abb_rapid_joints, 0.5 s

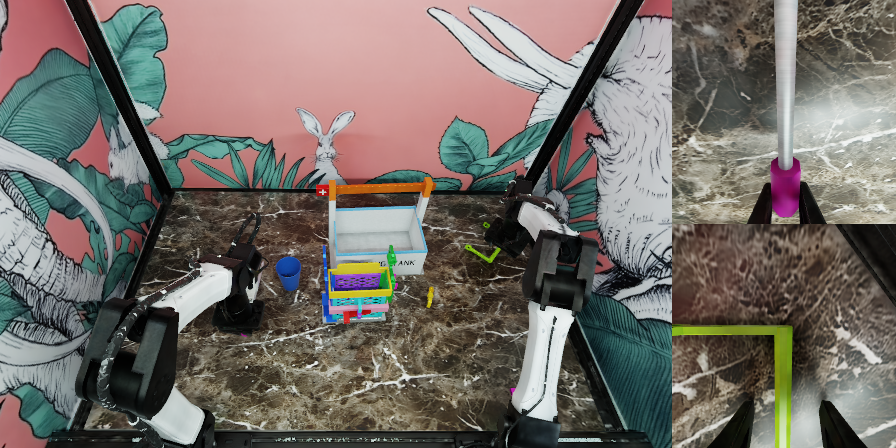R joints -13 140 114 -49 5 28, 513 -436 16, 22 -14 -96, -66 -75 -4, 47. L joints -13 90 53 -54 0 -9, 239 245 56, -2 0 -100, -8 -100 0, 16. Camera -136 48 887, 64 -1 -76, 0 -100 1
T_ROB_R: MoveAbsJ [-12.9,140.2,114.5,-49.2,4.9,28.3], vmax, fine, tool0;
T_ROB_R: g_MoveTo 46.6;
T_ROB_L: MoveAbsJ [-13.1,89.6,52.8,-53.7,-0.3,-9.0], vmax, fine, tool0;
T_ROB_L: g_MoveTo 16.5;

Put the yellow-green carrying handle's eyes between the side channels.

T_ROB_R: MoveAbsJ [-12.9,139.7,113.4,-48.3,4.6,28.2], vmax, fine, tool0;
T_ROB_R: g_MoveTo 0.0;
T_ROB_L: g_MoveTo 3.7;
